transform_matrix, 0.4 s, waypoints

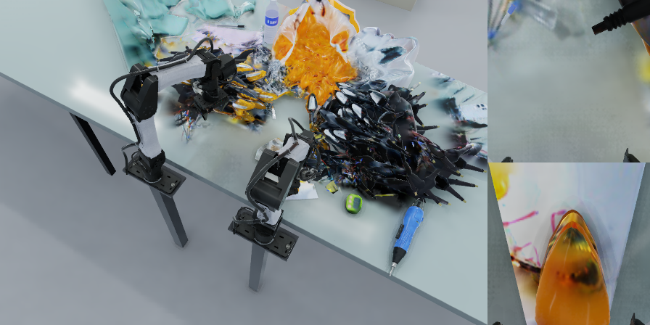R 184 -206 44, -8 11 -99, -83 -55 1, 77. L 277 140 135, 0 0 -100, 93 -38 0, 66. Camera -410 -376 1157, 46 26 -85, 50 -87 1
right matrix: 0.546 -0.834 -0.079 0.184 -0.827 -0.552 0.108 -0.206 -0.133 0.007 -0.991 0.044; gripper: 0.077
left matrix: 0.380 0.925 -0.004 0.277 0.925 -0.380 -0.002 0.140 -0.004 -0.003 -1.000 0.135; gripper: 0.066

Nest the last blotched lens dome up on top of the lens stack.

right matrix: 0.548 -0.835 -0.057 0.184 -0.831 -0.551 0.081 -0.205 -0.100 0.003 -0.995 0.090; gripper: 0.078
